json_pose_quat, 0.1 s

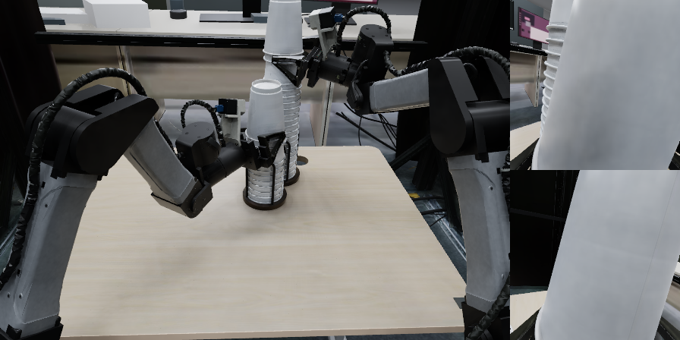R 554 -71 319, 43 89 17, 87 -46 19, 87. L 457 -27 170, 68 -72 13, -72 -64 25, 88. Camera -235 23 533, 83 -3 -55, -3 -100 1
{"right": {"position": [0.554, -0.071, 0.319], "rotation": [0.344, -0.510, -0.392, -0.684], "gripper": 0.087}, "left": {"position": [0.457, -0.027, 0.170], "rotation": [0.381, 0.633, -0.181, 0.649], "gripper": 0.088}}

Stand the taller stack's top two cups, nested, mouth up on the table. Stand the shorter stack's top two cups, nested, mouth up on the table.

{"right": {"position": [0.554, -0.070, 0.314], "rotation": [0.346, -0.513, -0.391, -0.682], "gripper": 0.085}, "left": {"position": [0.457, -0.027, 0.172], "rotation": [0.383, 0.630, -0.181, 0.651], "gripper": 0.085}}
